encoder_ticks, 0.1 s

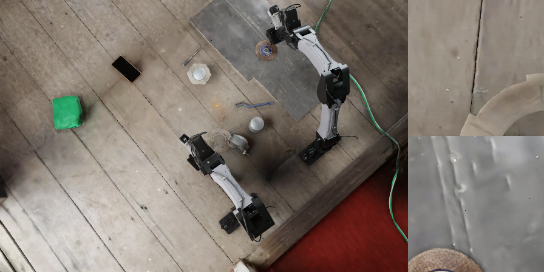R joints -17 122 102 -37 -2 -4, 520 -381 90, 52 -12 -85, -22 -98 0, 55. L joints -5 81 52 -38 -4 -11, 317 223 71, 38 5 -92, 12 -99 -1, 21. Camera 167 309 1461, 13 -11 -98, -63 -78 0
1854,3437,3207,1626,2029,1997,55,1995,2973,2642,1618,2003,1928,21

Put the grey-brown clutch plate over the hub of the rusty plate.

1854,3437,3207,1626,2029,1997,54,2030,2845,2578,1602,2026,1986,16
